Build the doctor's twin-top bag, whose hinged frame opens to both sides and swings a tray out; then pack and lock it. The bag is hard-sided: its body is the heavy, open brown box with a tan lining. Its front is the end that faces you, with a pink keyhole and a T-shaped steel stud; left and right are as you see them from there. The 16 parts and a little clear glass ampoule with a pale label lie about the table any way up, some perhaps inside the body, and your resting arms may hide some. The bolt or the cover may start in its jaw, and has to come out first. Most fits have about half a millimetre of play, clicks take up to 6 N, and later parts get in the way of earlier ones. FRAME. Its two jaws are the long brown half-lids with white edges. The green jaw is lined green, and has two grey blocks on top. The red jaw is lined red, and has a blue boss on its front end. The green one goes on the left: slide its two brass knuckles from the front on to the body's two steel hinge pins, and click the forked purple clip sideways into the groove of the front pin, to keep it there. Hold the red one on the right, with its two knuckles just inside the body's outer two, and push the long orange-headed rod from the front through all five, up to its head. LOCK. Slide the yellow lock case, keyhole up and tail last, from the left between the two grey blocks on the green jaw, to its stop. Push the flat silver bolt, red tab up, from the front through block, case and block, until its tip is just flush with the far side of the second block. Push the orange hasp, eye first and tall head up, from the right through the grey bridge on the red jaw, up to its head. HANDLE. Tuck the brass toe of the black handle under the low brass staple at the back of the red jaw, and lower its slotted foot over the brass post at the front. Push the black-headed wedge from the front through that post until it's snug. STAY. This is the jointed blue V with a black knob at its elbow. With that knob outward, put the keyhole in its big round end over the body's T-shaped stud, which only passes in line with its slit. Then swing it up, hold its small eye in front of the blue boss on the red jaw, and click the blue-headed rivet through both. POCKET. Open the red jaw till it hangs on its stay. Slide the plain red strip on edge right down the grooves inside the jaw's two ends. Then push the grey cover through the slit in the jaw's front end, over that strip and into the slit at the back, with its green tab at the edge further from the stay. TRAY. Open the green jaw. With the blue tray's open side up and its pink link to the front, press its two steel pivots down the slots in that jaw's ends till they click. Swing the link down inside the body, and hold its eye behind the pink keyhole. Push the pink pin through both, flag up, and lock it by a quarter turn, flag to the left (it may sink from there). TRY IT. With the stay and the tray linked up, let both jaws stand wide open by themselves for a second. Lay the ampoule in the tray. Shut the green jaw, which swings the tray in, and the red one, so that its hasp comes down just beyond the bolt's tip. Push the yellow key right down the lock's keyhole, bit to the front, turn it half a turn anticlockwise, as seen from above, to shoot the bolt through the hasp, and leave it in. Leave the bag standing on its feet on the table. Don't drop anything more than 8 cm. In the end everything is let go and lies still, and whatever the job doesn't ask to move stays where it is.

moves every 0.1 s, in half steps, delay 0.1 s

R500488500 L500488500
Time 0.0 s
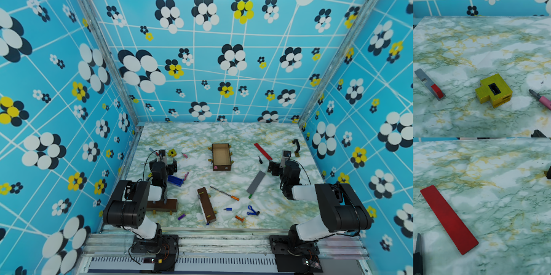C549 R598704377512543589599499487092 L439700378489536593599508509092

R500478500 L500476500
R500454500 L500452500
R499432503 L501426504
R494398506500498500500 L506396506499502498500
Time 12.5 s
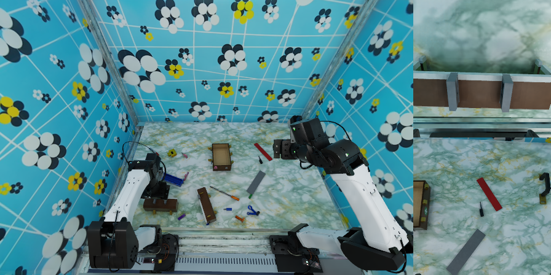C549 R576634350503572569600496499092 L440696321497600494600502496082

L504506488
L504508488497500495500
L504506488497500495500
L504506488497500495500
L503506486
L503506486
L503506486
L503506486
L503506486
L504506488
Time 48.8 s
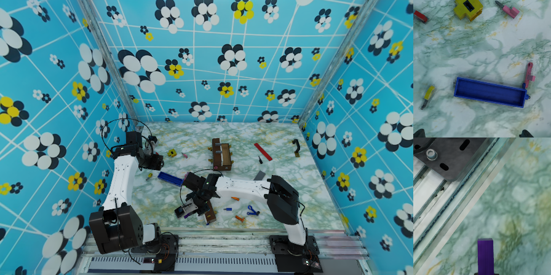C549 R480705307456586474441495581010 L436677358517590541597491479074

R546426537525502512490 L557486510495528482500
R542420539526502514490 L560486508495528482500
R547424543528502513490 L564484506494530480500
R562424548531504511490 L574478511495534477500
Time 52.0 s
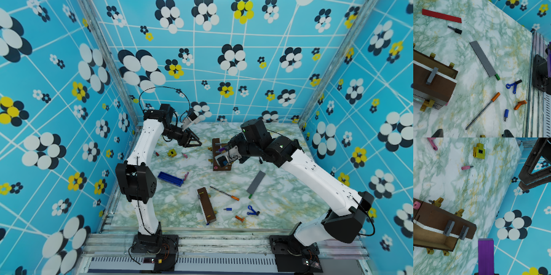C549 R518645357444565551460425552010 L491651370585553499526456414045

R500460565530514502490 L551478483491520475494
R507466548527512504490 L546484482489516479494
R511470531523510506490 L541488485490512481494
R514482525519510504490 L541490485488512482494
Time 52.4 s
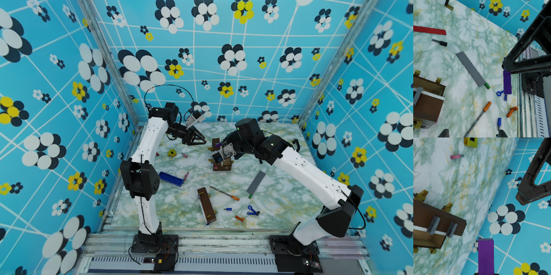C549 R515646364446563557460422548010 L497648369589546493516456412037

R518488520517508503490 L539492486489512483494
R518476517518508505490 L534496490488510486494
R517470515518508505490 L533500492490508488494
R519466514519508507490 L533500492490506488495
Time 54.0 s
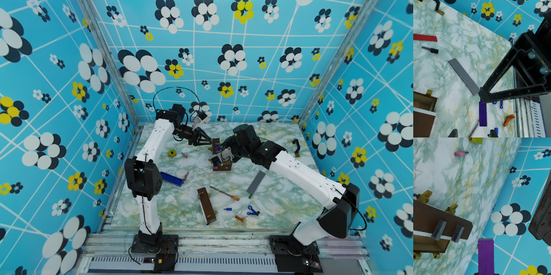C549 R515655366448562558460422548010 L503650369590542489511453412025

R518452510515506505490 L516484480492506491500
R518452510516506506490 L512486482493504493500
R518452510516506506490 L507490488495502496500
R518452510516506506490 L501494494
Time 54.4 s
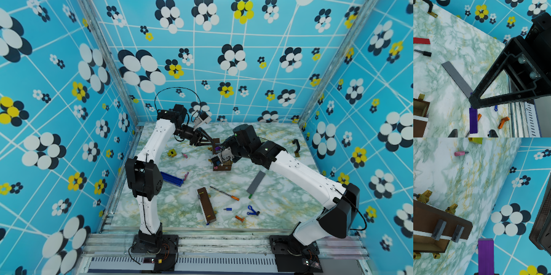C549 R515654366447562558460422548010 L505649368591539486507452413025

R520454508515506505490 L499496496
R520454508515506505490 L501496497
R517458508512506504490 L501496497
R514468510511506502490 L501496497
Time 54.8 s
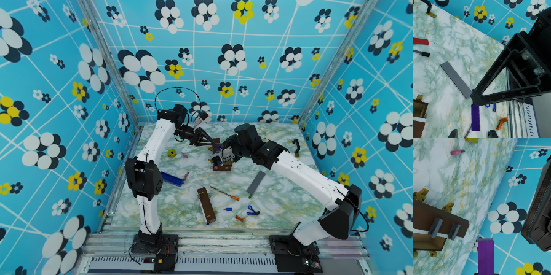C549 R515652365447561559461421546010 L505649368591538486507451413025

R514470510511506502490 L501496497
R514470510511506502490 L501496497
R514470510509506503490 L501496497
R513470508509506503490 L501496497
R513470508509506503490 L499496498
R513472508509506503490 L499496498
R513470508509506503490
R513470508509506503490
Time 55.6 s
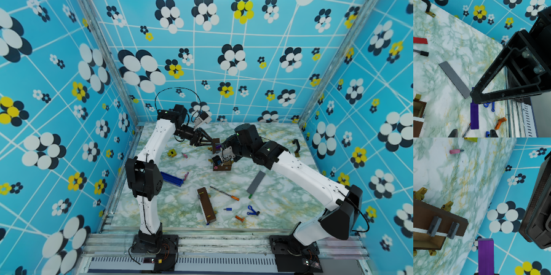C549 R516652366447561560461420546010 L505648367591538485507450414025

R513470508509506503490
R514466510512506504490
R515462512512506504490
R514468510512506504490
R510476508508504502490
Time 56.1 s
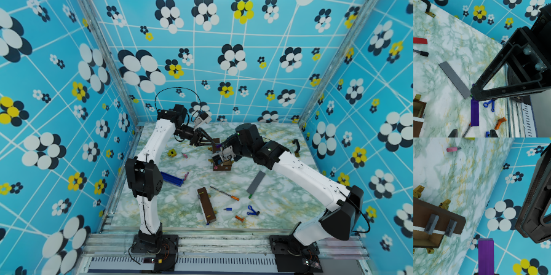C549 R516651366447559561462420545010 L505648367591538486507450414025

R505480504507502503490
R503486501
R503486501
R503486501
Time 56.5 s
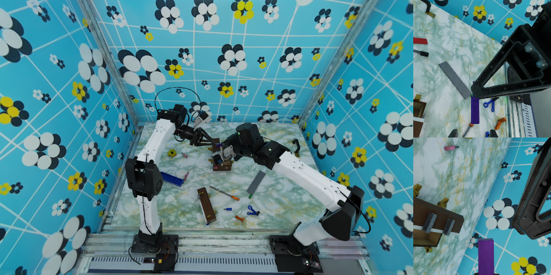C549 R516650366447559562462419545010 L505648367591538486507450414025

R504486502
R506486501
R506486501
R506488501
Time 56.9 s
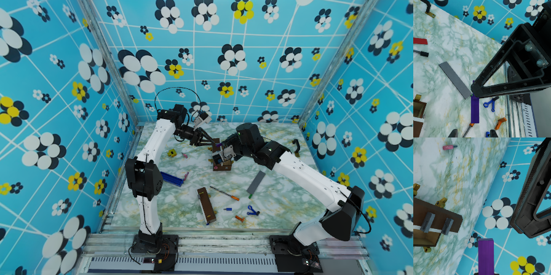C549 R516650366447558562463419544010 L505648367591538486507450413025

R504490502
R504490502
R504490502
R504490502
R504490502
R504490502
R504492502
R503492501
R503496501
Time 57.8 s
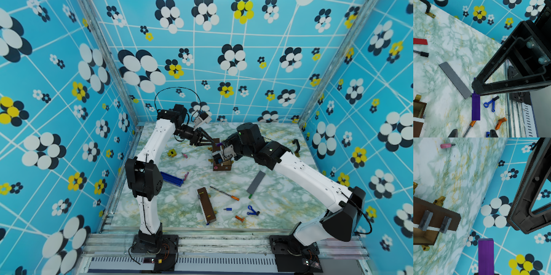C549 R517649367448557563463418543010 L505648367591538486507451413025

R500500500
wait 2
L508504497496500498500
L516506495493500497500
L523510492489500498500
L528516491486500497500
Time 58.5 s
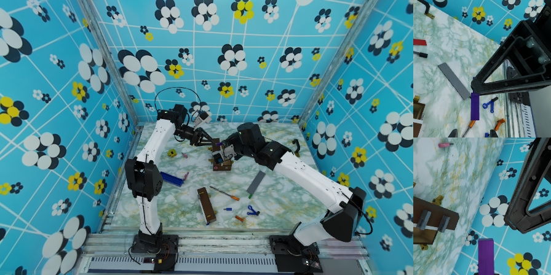C549 R517648367448557564464418543010 L506648366592537485507450414025

L528518496487498499500
L523518499487498499500
L517514501492498498500
L517512501494498499500
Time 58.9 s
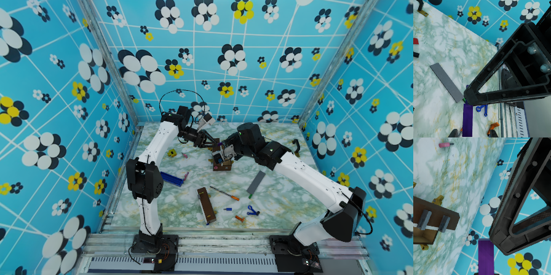C549 R517649367448557564463418543010 L510649365592536483506445416025

L517514501
L520514501
L517512501
L511514502
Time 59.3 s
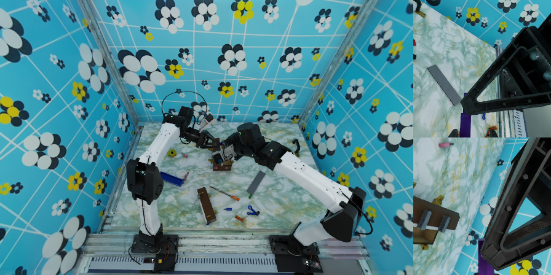C549 R517649367448557564463418543010 L512649364592535483505444417025

L505512504
L503512505
L502512503
L502512503
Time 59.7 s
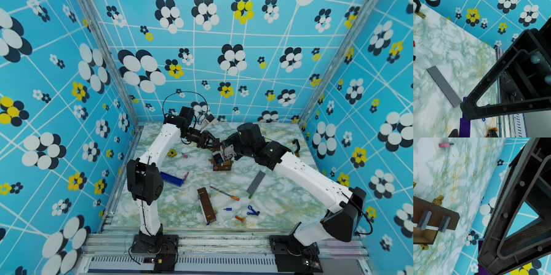C549 R517649367448557564463418543010 L513649364592534483505444417025

L502512503
L502512503
L502512503
L502512503
L501510502
L501508502
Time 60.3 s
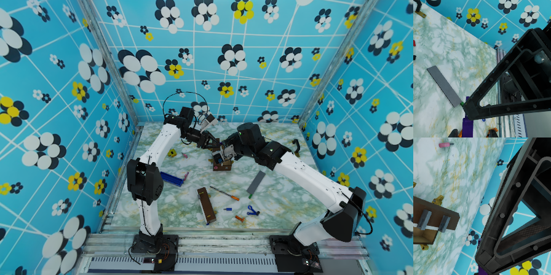C549 R517649367448557564463418543010 L513650365592534483506444418025

L501508502
L501506502
L500506500
L500506500
L502506499
L500506500
L500506500
L500504500
L500504500
L500504500
L500504500
L500504500
L500504500
L500504500
L500504500
hold
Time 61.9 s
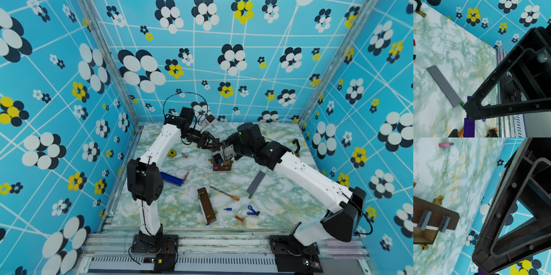C549 R517649367448557564463418543010 L513651365592535483506443418025

hold
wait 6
L501500502500500500476
L501500502500500500476
L502498499499500498492
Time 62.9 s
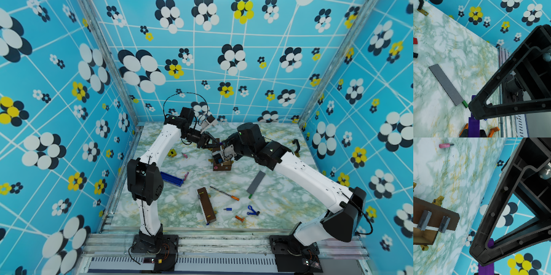C549 R517649366447557563463418543010 L513651365592536484507444417008

L502498499499500498493
L501498497499500498493
L501496497497500499493
L501496497
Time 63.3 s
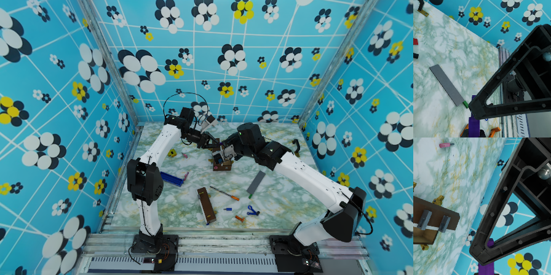C549 R517649367448557564463418543010 L513651365592535484507445417008

L501496497
hold
L501496497
L501496497
L501496497
L501496497
L501496497
L502496499
hold
L502496499
L500496500
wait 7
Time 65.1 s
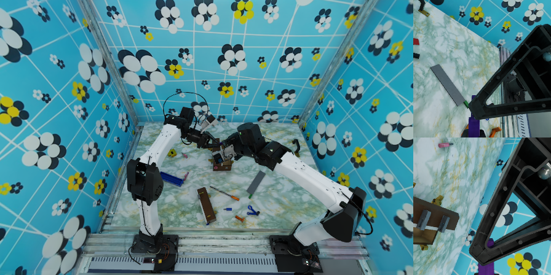C549 R517648367448556564464417543010 L513651365592536484507445417007

hold
R504500502499500498514
R505502504499500498514
R505500504499500498512
L502504503
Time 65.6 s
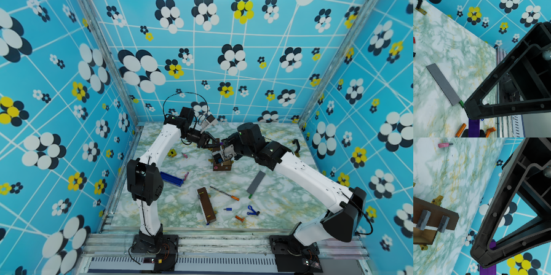C549 R517648367447556564464417543022 L513650364592535483507442419007

R505498497 L502506506507500500494
R507494493 L502508506507500500494
R514486481 L500508507507500500494
R519480471 L502508506507502500494
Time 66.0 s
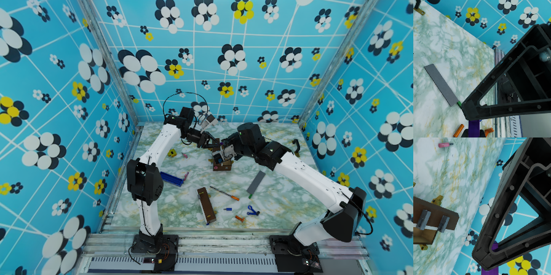C549 R517649367448557564463418543022 L513650364592534483507441420007

R524472467 L501508504507500500494
R525470469 L499510506507500500494
R518482476 L500510507508500502494
R511494483 L499510506508500502494
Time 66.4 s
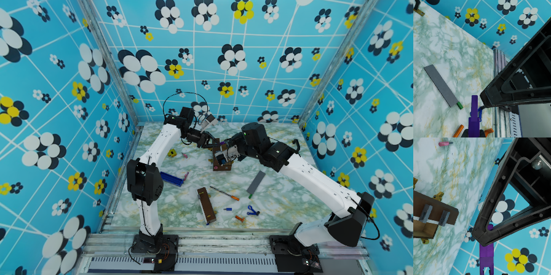C549 R520645363448556564464417543022 L513650364593534482506441420007

R505498489 L499510506507500503494
R503496491 L499510506507500503494
R503496491 L499510506507500503494
R503494491 L499510506508500502494
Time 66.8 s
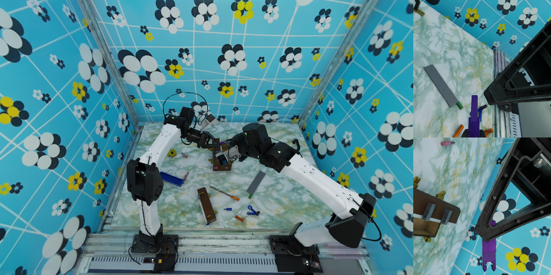C549 R521645363448557564463418543022 L513650364592534482506441420007

R503494491 L499510506508500502494
R503494491 L499510506508500502494
R502494492 L499510506508500502494
R502494492 L499510506507500503494
R502494492 L501510504506500501494
R502494492 L501510504
R502494492 L499510503
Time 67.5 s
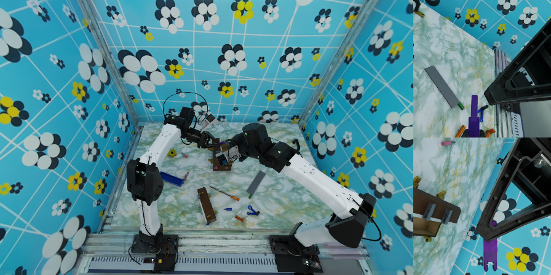C549 R521645363448557564463418543022 L513650364593534483506442418007

R503492493 L499508503
R503490493 L499508503
R502490496 L499506503
R502490496 L499506503
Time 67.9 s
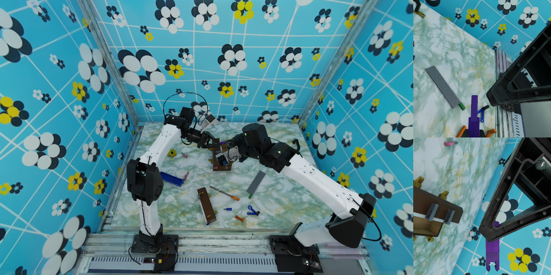C549 R521646362448558563462418544022 L513650364593534483506443418007

R502490496 L498506501
R502490496 L498506501
R502490496 L498506501
R501490497 L498506501
R501492497 L498506501
R499494498 L499506503
L499506503
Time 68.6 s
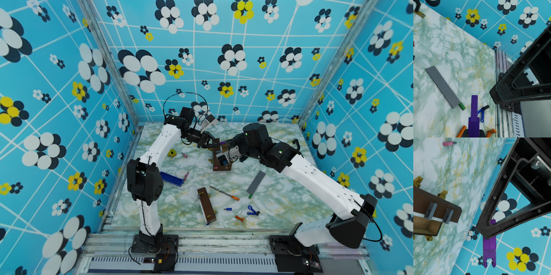C549 R521645362448557564463418543022 L513650364593534483506443418007

L498506501
R503486501497498502500 L502512499502502503494
R505476504496496505500 L502518496504504502494
R505474504491490508500 L506530491505510504494
R503488505485484510500 L509540485503514505494
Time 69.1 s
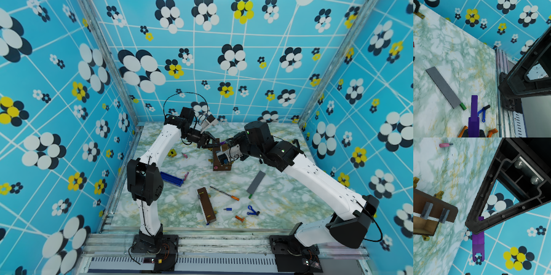C549 R521641362446556564464417543022 L513650364593534482504445417007

R506516498475474514500 L515558476503520505494
R506540491472466519500 L518570469505526504494
R507570478468460524500 L517574465507530503494
R509588466467456526500 L516576459506532501494
